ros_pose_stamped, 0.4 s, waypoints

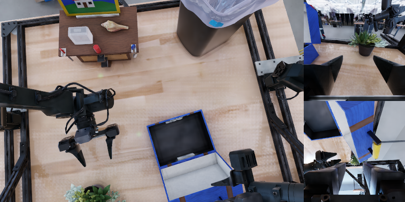R -267 -131 238, -2 65 -76, -100 2 5, 33. L -165 175 68, -95 -12 -27, -13 99 3, 78. Camera -121 -3 697, 17 -3 -98, -15 -99 0
right_pose: {position: {x: -0.2672, y: -0.1308, z: 0.2382}, orientation: {x: -0.651, y: 0.675, z: 0.259, w: 0.232}}
right_gripper: {position: 0.0332}
left_pose: {position: {x: -0.1653, y: 0.1749, z: 0.0679}, orientation: {x: 0.064, y: -0.795, z: 0.026, w: 0.603}}
left_gripper: {position: 0.0780}

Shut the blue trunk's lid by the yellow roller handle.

right_pose: {position: {x: -0.3155, y: -0.1454, z: 0.2316}, orientation: {x: -0.716, y: 0.621, z: 0.246, w: 0.203}}
right_gripper: {position: 0.0339}
left_pose: {position: {x: -0.2005, y: 0.1961, z: 0.0403}, orientation: {x: -0.031, y: -0.775, z: -0.025, w: 0.630}}
left_gripper: {position: 0.0787}
